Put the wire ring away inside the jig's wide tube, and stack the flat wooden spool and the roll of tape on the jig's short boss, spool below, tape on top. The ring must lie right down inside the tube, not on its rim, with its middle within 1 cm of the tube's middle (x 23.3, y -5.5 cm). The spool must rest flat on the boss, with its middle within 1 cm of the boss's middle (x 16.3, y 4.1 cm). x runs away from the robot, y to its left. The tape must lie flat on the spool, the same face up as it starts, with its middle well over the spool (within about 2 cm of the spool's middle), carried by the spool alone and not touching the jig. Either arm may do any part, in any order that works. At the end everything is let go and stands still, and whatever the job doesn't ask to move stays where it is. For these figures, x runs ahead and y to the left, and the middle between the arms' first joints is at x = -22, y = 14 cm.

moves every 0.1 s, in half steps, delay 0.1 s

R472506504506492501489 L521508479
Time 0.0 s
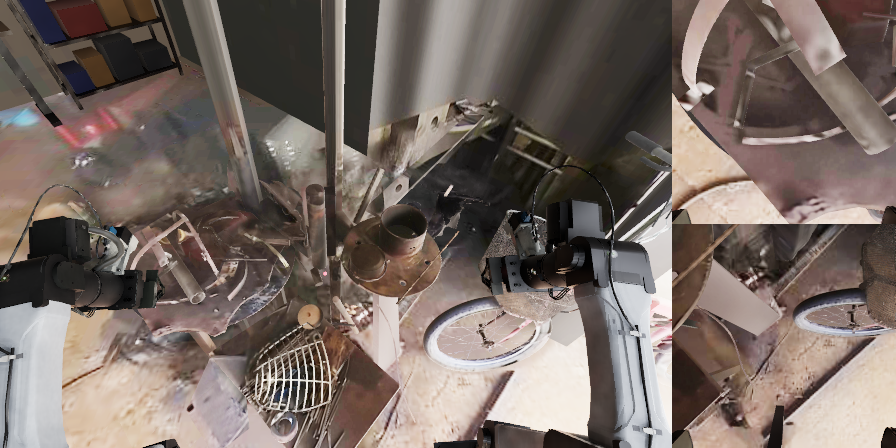C548 R588643342495587550600501507093 L402647335499588547600498505092

R444510507510486503489 L545518460
R406514506519478506477 L574520434500500502500
R384512505525474509482 L586514418504496503500
R375514502526474511474 L586528414506492503500
R375516502524476511482 L580544415502486502500
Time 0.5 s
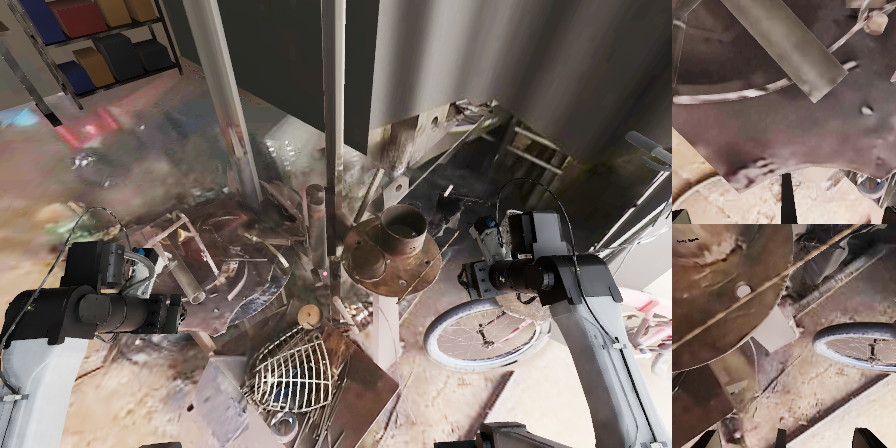C548 R571647345483580557597501526060 L417653324502590544600499498092

R377520504522476511475 L569562426506490501500
R379520504522478511482 L561568440512492498500
R396518504519480510479 L556578448518496498500
R409514502517484508487 L554582453520500495500
R440508502513490506490 L551590457520502495500
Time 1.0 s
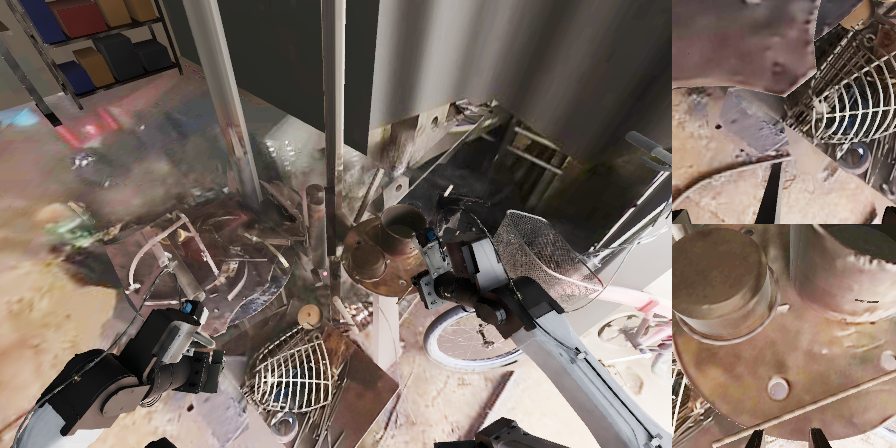C548 R543652347464568564588501548020 L435669307506589546599502485092

R460506501509494505495 L550592463521502493500
R482504502 L548594467521502493500
R492500501 L545592472523502493500
R496498503 L545594474519492491500
R496498503 L545598474513482492500
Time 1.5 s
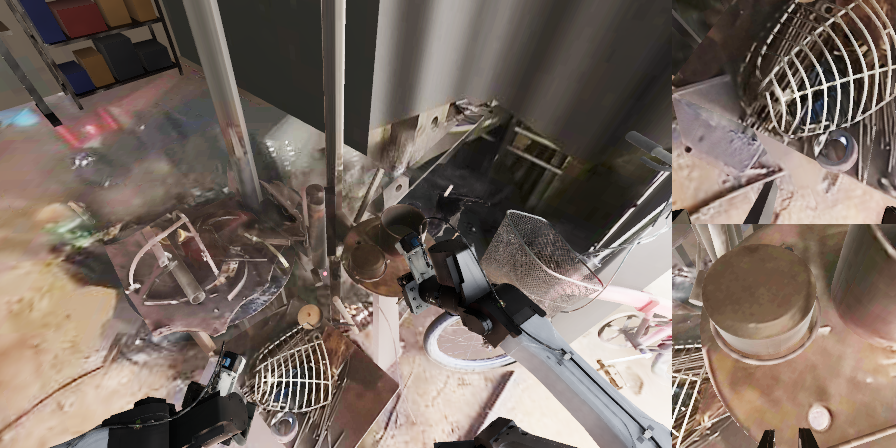C548 R537653347460565565585500553013 L449692297515584553595503469092

R496498503 L545606474505472495500
R496498501 L543610472501466496500
L542612470499464494500
L542612470499464492500
L535602473499468494500
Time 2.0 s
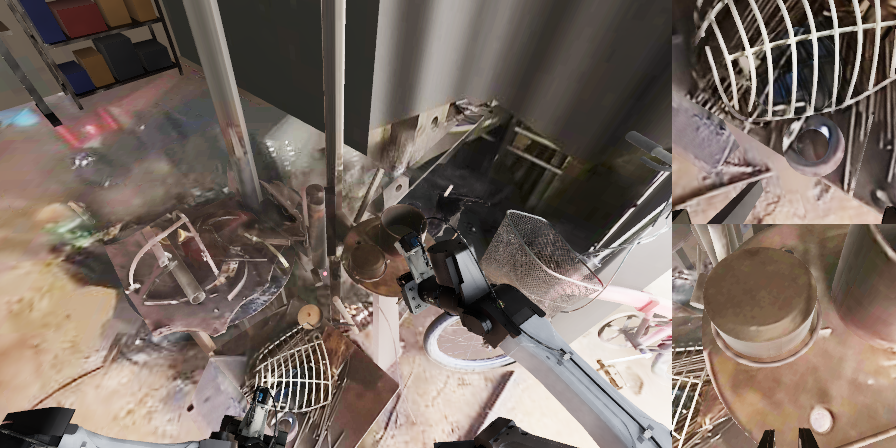C548 R537653347460564565585500552013 L460717289507584554598505479092

L531592474499472494500
L526566480499478494500
L526542484499482492500
L531514490498488488500
L533502490498492488500
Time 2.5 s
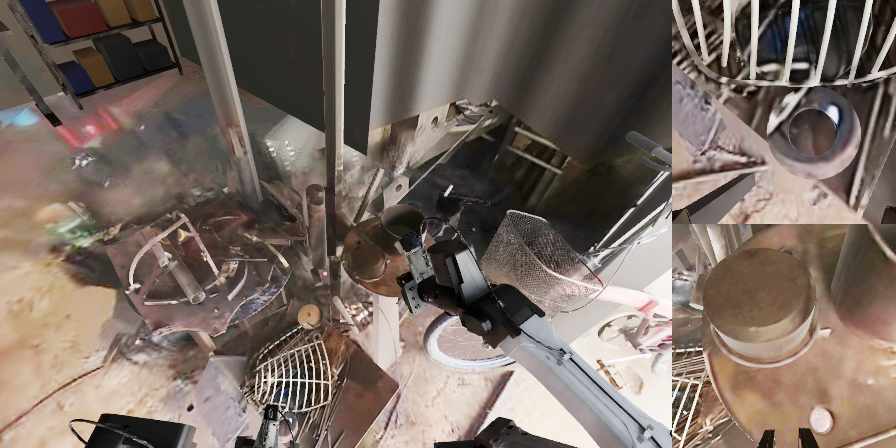C548 R537653347460564566586501552013 L462734286498584555599508492092

L529496492498496488500
L527496492499498490500
L525496493499498492500
L523496493499498492500
L520496495499500494500
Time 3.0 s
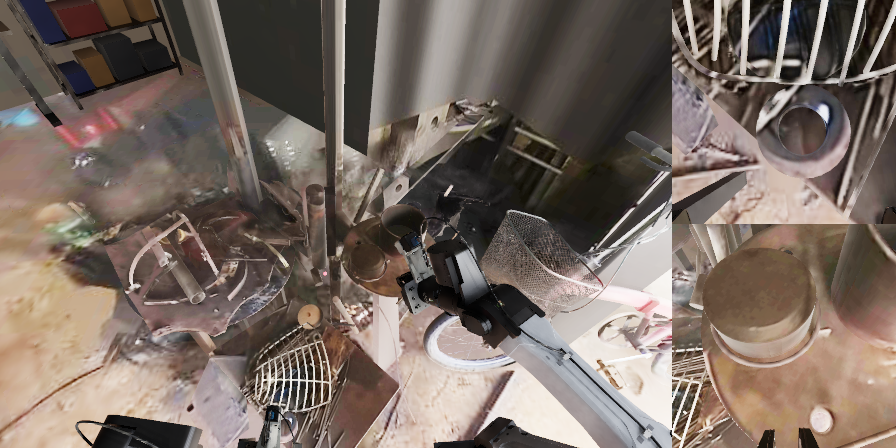C548 R537653347460564566586501552013 L464735285499584555600505494092

L510498497
L506498497
L504500499
L502500500
hold
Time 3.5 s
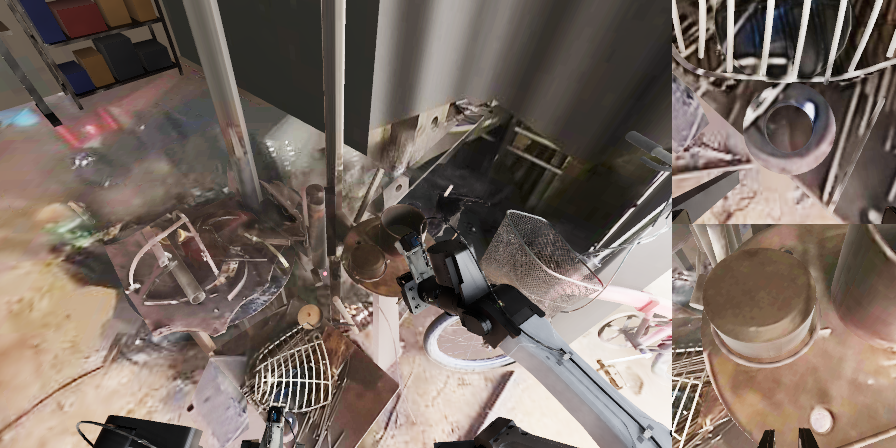C548 R537653347460564566586501552013 L466734285501584555600503494092

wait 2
R499500508496508501500 L503514520510500499500
R498500514492518501500 L503530538518500500500
R497498527484530504500 L493540555529500504500
R497484535483540506500 L479540567536500509500
R498472543483548510500 L468536561530500512500
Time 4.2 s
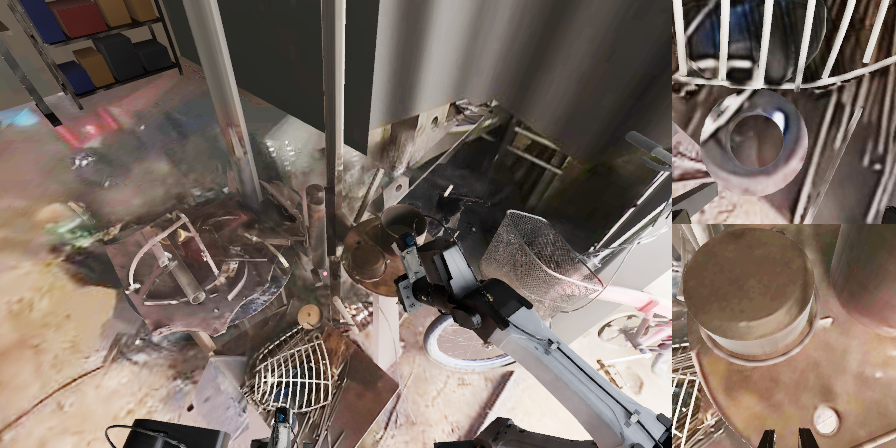C548 R536657348466570563589502545013 L471740287507581559600496494092

R498472543483552510500 L462532551522500515500
R500474544483554510500 L465528541516500514500
R500476544483554510500 L466530535512500515500
R500476544485554512500 L465526525508498513500
R500500500500500500500 L500500500500500500500
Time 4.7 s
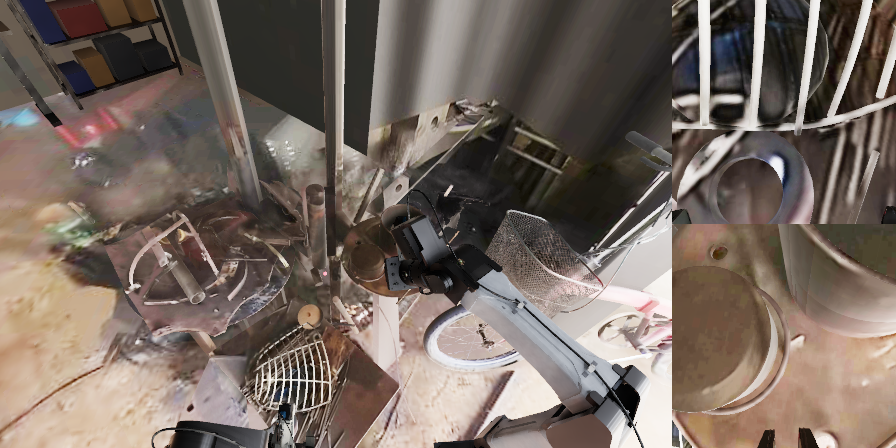C548 R535656355484580558598508516013 L472745294507573568600498492092

R500500500500500500500 L500500500
R505498491
R500486498
R497482504
R497482504
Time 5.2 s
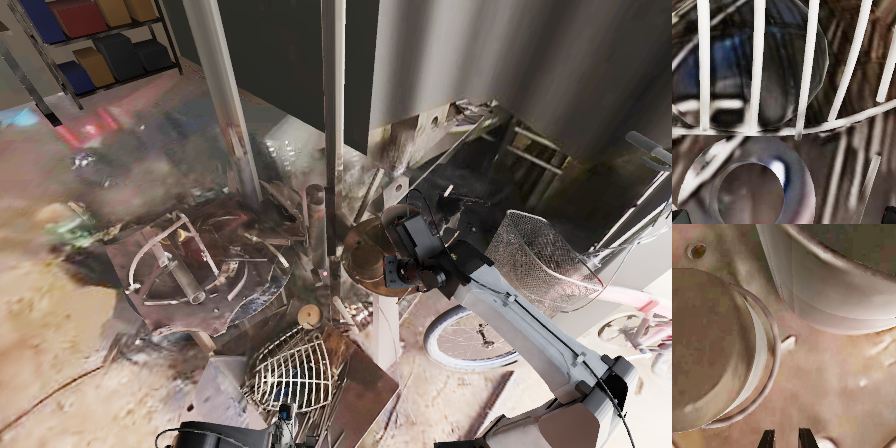C548 R535658356487581557599508512013 L472745295507572569600498491092

R496478513501508504500 L494496499496498501500
R494476519499518506500 L488492502496496501500
R494476529497528510500 L483492506496496503500
R496482533495536511500 L476494513499494504500
R499484536495534511500 L468496518501494506500
R499488536499530508500 L464496517503494510500
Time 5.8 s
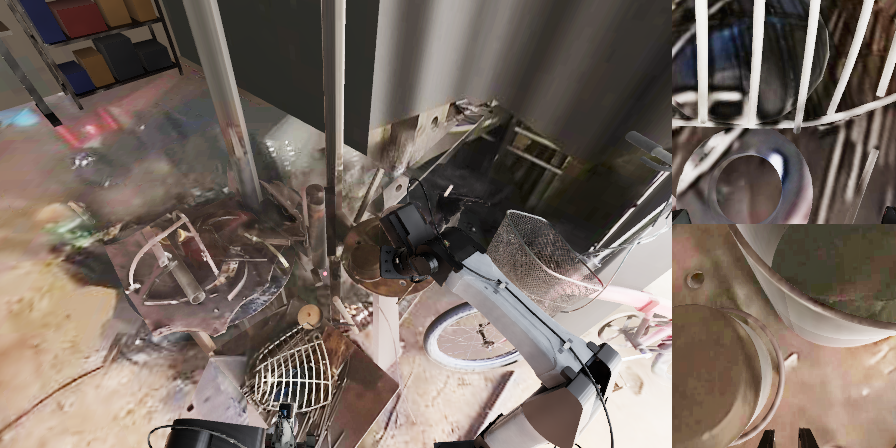C548 R533655359490583555599511501013 L472745294507576565600497493092

R500498532501520506500 L466496515505496509500
R502506528502514502500 L474494514505498507500
R501506524502508502500 L478494513507498505500
R501504522502506502500 L479494513507498505500
R502506518502506500500 L479494513507498505500
